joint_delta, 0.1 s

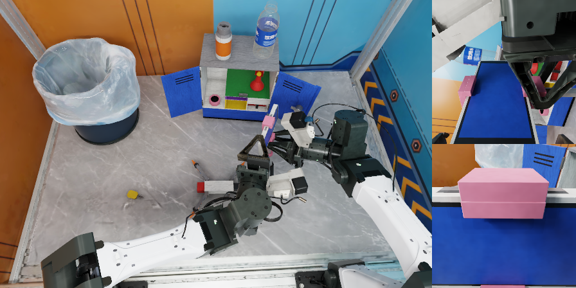R joints 5 75 52 -8 -56 -24, 331 -138 241, 41 86 -30, 90 -44 -4, 26. L joints -70 99 68 24 -52 74, 286 -100 281, 95 -31 -7, -13 -16 -98, 84. Camera 2 18 860, 47 -3 -88, -5 -100 0

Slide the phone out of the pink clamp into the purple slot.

R500500500500500500474 L506506515499508505501
